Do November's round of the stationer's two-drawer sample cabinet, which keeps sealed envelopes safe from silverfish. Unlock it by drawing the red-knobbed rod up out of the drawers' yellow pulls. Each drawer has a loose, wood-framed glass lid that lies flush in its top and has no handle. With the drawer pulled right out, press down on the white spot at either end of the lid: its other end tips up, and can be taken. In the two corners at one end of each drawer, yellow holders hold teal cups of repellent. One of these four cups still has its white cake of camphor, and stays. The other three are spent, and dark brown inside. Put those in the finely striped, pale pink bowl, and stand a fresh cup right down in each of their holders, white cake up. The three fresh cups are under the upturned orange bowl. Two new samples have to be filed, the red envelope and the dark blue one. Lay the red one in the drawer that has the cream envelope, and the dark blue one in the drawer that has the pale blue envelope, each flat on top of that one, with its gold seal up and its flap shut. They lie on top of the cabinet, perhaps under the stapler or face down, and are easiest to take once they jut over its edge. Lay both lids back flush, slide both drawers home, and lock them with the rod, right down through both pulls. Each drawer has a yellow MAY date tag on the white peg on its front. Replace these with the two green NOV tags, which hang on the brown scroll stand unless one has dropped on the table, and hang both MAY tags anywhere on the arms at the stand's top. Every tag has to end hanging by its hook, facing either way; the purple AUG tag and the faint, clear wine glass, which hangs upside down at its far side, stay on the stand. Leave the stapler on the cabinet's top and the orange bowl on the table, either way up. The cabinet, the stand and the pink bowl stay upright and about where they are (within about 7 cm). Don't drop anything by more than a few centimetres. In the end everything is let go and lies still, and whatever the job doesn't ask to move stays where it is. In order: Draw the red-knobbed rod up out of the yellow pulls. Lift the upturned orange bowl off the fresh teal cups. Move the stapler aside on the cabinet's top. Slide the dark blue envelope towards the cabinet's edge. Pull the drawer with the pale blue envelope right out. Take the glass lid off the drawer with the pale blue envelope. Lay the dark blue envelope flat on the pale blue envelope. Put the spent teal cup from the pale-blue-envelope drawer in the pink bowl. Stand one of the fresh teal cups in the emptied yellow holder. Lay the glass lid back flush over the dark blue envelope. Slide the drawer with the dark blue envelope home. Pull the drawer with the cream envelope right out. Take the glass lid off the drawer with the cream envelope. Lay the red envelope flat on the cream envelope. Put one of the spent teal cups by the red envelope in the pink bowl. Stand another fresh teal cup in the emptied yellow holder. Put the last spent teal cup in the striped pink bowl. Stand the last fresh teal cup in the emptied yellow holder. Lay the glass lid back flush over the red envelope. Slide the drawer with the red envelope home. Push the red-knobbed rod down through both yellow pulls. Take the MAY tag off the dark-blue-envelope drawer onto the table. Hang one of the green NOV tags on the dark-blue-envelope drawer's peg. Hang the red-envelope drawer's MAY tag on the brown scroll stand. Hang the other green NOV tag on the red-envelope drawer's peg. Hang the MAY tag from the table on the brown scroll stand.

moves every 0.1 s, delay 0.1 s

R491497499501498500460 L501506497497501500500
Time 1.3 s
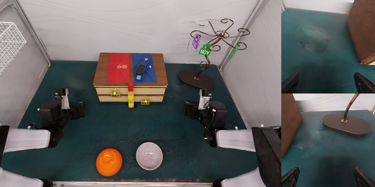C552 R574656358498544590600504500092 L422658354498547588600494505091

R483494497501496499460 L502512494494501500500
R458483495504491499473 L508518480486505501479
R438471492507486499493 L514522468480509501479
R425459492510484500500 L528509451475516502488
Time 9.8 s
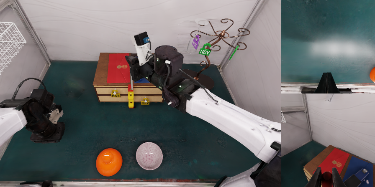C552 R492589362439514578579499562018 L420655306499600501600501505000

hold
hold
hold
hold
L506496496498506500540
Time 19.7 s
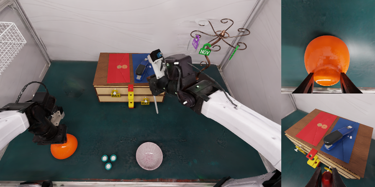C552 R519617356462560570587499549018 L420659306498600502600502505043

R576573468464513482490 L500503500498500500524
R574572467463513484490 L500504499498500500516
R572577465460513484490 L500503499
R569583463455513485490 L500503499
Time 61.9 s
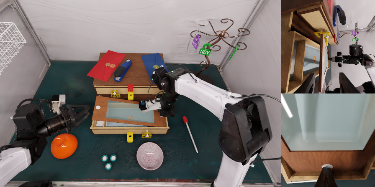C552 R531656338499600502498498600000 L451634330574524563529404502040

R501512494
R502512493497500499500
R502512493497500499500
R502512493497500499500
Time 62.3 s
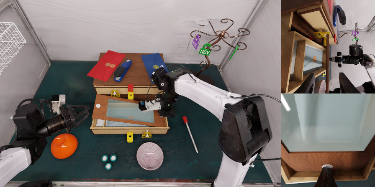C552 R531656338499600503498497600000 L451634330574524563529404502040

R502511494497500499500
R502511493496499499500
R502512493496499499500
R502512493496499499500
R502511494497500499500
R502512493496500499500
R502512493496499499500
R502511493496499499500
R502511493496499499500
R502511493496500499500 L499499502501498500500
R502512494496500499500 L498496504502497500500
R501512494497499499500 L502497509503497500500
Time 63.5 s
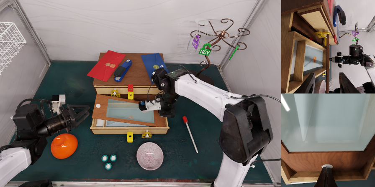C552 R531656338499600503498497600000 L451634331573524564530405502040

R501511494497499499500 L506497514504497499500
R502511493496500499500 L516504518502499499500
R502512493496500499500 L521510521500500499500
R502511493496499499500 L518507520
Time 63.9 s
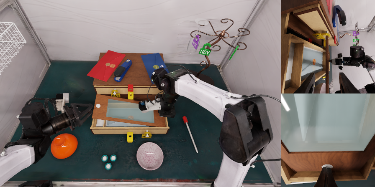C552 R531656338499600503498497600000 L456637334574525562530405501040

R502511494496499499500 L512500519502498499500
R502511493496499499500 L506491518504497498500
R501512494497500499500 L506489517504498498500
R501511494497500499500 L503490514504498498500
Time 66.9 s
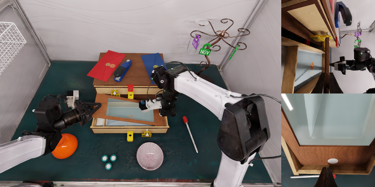C552 R532652337502600499498501600000 L461637339574524563529404502006

R503447520512520509532 L497468485501504492495
R508463518514531513532 L492465481502506487495
R512476516515540517520 L470481475495500481495
R509476522520545521500 L454497470488494478495
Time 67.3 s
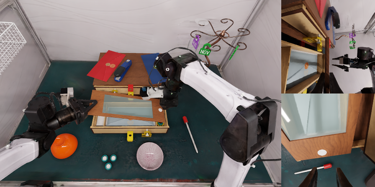C552 R533640341496600509520492598031 L455628337573518566523403500006

R504473530523546525500 L450484468491486483495
R501472535524547528500 L458460471497483489495
R501470539524546531500 L456443476503479494495
R501468540524546533500 L440440485505472496495
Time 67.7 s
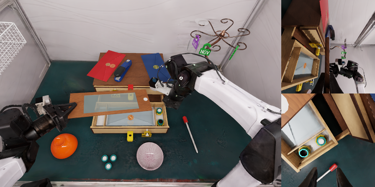C552 R536638346488595529562485577031 L437618330557510581513401503006

R501465541524545536500 L430464489500467496495
R501462541525544539500 L428486489498465494495
R502459542525542541500 L446515488496470493495
R503457542525540543500 L463531489497476493495
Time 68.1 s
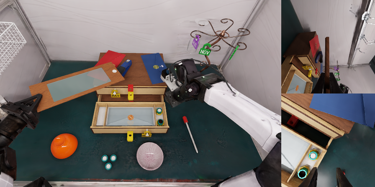C552 R538637352480584550591497541031 L411607327519506598512401503006

R503455542526538546500 L483538492497486493495
R504454540526536548500 L493533495498492494495
R504453538526533550500 L498512497501497497495
R504449538527531552500 L501500498503499499495
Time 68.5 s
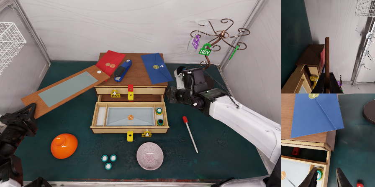C552 R540637357475570567597524511031 L407618325506511599507401510006

R505448536528528553500 L504495498504501499495
R506448534529526555500 L506495498504502499495
R507453530529523554500 L506496498503503499495
R507461527527520553500 L506498498503503499495
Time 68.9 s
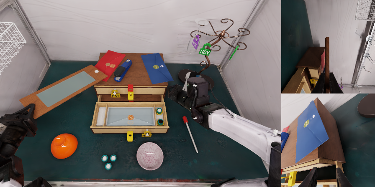C552 R541637364472545585573567489031 L406619325503510599507401510006

R507474522523516546500 L506499499502503499495
R508480519520513541500 L506499499502503499495
R509474516519510531500 L505498500501503499495
R509470515518509523500 L503498500
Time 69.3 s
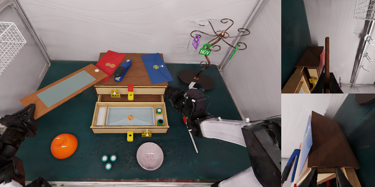C552 R541645366470530591543589485031 L407618325505507600506400507006

R509463513517507515500 L502500500
R508463511515505510500
R508468508512504506500
R509473507510504504500
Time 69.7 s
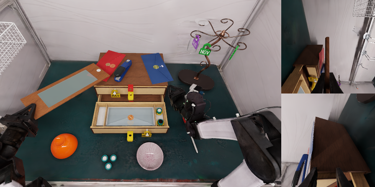C552 R541642368471521593533594489031 L408618325507507600506400507006

R509476506509504503500
R509476506509504503500
R507478505509503502500
R505481504507502502500
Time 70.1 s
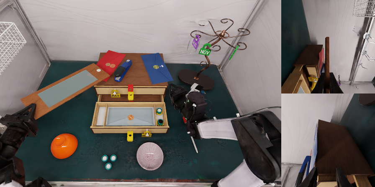C552 R542639369473517595531595492031 L408618325507507600506400507006

R502486502505501501500
R501491501
R500494501
R500495500
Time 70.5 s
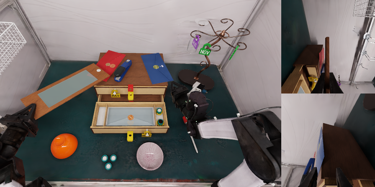C552 R543637370473513596530595495031 L408618325507507600506400507006

R500497500
R499498500
hold
hold
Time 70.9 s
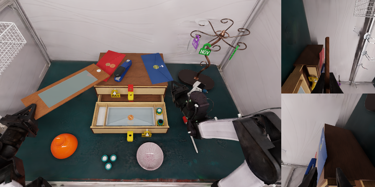C552 R543635370473512596530595496031 L408618325507508599505400508006

hold
R497502510
R495503520
R493504528
R492513529496500499500
R493517522495500498500
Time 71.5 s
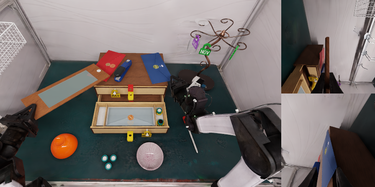C552 R541632377474508596528596500031 L408618325507508599505400508006

R494517518495500498500
R497518510495500498500
R498518505495500498500
R499518502495500498492
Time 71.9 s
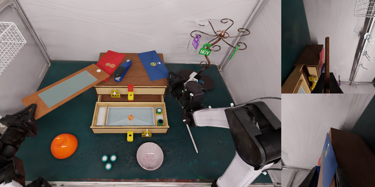C552 R540631381474508596528596500031 L408618325507508599505400508006

R499518502495500498492
R499517502495500498484
R499516502495500498485
R499513501496500498488
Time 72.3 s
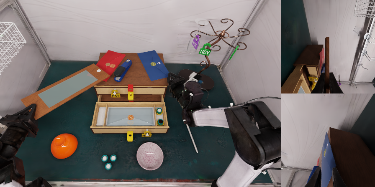C552 R540633381474510596529596498011 L408618325507508599505400508006

R499507501497500499491
R499500501499500501494
R499497500500500503500
R499494500501500508500
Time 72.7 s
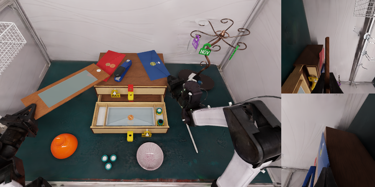C552 R540635381474512596530595496000 L408618325507508599505400507006

R499490500502500514500
R500488499503501519500
R500488499503501523500
R499491495500500520500
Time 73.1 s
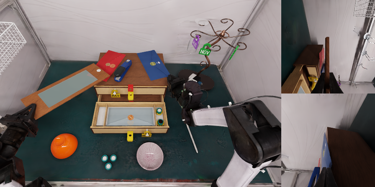C552 R540633382474509596520598496000 L408618325507508599505400507006

R498495491497498516500
R498495476492493505500
R498490461488488495500
R501474439485479486500
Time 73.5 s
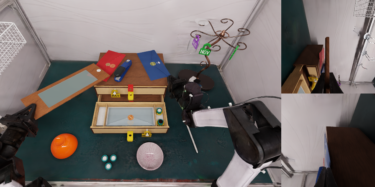C552 R540633377471513595510599489000 L408618325507508599505400507006

R503465425484472479500
R497464416482465475500
R488472412479459473500
R474472419480453475500
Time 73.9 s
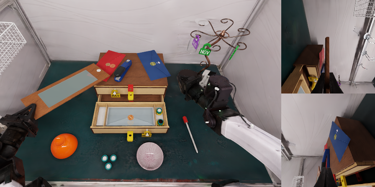C552 R543610358453525585532594490000 L408618325507508599505400507006

R467471421481450477500
R456483435484447483500
R449492447486446488500
R444527470486448495500
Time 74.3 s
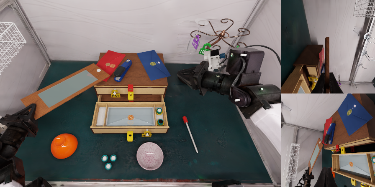C552 R533593345429543555554584504000 L408618325507508599505400507006

R440550484486451500500
R447566494488460505500
R455566502491467508500
R467552504495476510500
